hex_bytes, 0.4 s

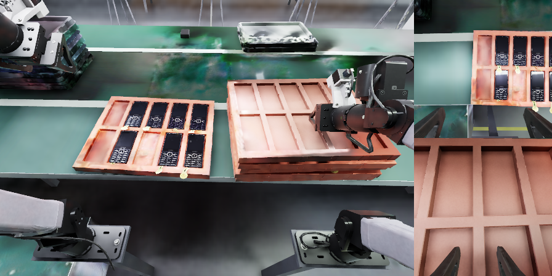R 321 400 393, 0 71 70, 100 0 0, 45. L -338 239 385, 1 88 47, 100 0 -4, 92. Camera 544, 0 78 62, 100 0 0

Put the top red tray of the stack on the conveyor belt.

79F80186480080080083B800800800800800800000
